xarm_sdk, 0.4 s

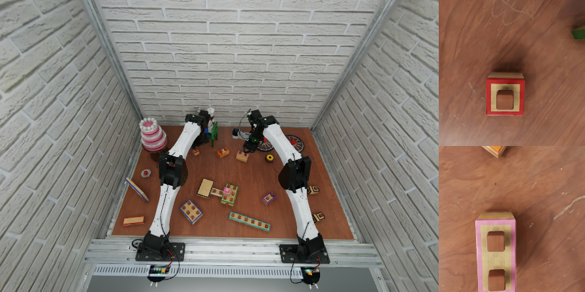R 491 -90 107, 17 24 -96, 92 -38 7, 53. L 506 187 97, 21 15 -97, 57 -82 0, 55. Camera -115 67 889, 62 0 -79, 1 -100 1
right.set_servo_cartesian([490.7, -89.9, 107.5, 175.8, -16.3, 69.0])
right.set_gripper_position(487)
left.set_servo_cartesian([505.6, 186.5, 96.9, 179.9, -14.9, 35.0])
left.set_gripper_position(501)

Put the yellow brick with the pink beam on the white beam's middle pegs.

right.set_servo_cartesian([482.1, -88.3, 87.2, 179.6, -15.1, 68.5])
right.set_gripper_position(493)
left.set_servo_cartesian([505.0, 188.0, 103.9, 179.4, -15.5, 35.3])
left.set_gripper_position(493)
